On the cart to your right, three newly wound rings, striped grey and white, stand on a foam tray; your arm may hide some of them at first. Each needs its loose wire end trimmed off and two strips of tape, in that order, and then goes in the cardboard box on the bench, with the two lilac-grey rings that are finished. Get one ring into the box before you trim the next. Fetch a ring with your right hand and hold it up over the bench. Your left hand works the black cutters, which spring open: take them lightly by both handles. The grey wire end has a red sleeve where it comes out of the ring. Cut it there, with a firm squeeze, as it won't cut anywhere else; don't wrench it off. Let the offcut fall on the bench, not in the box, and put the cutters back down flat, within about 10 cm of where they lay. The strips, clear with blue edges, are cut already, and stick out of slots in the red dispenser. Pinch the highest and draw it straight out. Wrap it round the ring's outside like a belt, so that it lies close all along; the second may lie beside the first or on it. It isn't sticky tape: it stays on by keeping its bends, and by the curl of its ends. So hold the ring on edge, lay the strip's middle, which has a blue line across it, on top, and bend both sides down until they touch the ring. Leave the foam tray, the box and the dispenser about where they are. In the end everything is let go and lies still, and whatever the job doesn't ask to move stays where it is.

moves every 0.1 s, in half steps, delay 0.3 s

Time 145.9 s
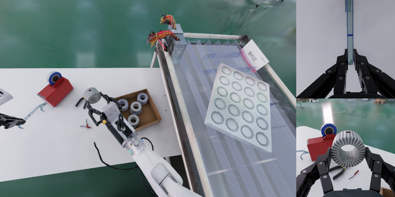C561 R457633320433513573574501567062e559593206 L377667300512597522588500453010e376532236

L525396512498506500500
L555414522498510500500
L574430531496512498500
L576456531496514498500
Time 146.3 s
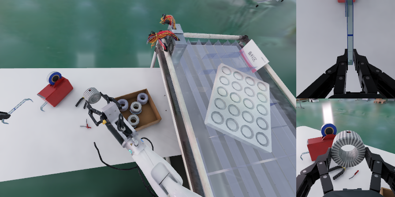C561 R457633320433513573574501567062e559593206 L378645300513597522588499452010e373521230

L568474533498512498500
L563484524496510500500
L541488519498506500500
L541490519498508500500e512506529
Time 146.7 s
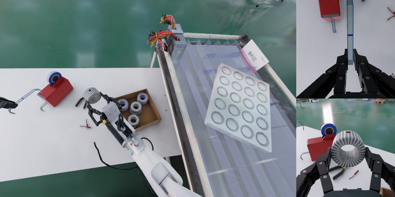C561 R457633320433513573574501567062e559593206 L393633305516597518584496446010e374517236

L553488522498508498500
L568486531498510496500
L541492517498506498500
L543490521498506498500
